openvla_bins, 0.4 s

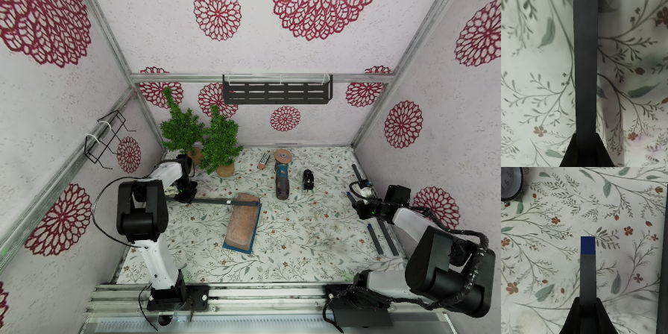R 460 167 800, -12 4 99, 97 -19 13, 14. L -277 155 846, -4 64 77, 19 -75 64, 14. Camera 795, 0 -63 -77

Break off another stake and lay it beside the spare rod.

158 133 140 131 143 151 0 128 128 128 128 128 128 0
